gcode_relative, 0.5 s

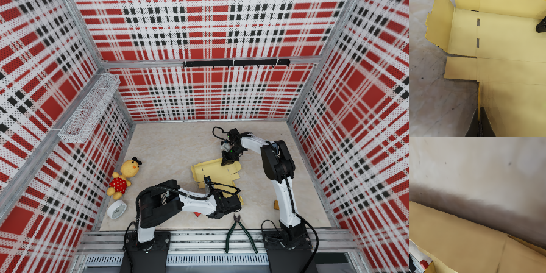R 388 -58 16, -13 50 -86, 23 -83 -52, 0. L 205 19 37, 69 12 -71, 27 -96 10, 2. Camera -123 35 884, 64 1 -77, 0 -100 -2

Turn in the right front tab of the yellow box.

T1 G91 G1 X-0.6 Y-0.5 Z-0.2 A-0.3 B0.1 C-0.1 S0.0
T2 G91 G1 X3.9 Y-3.7 Z10.9 A6.5 B8.3 C-0.7 S0.0
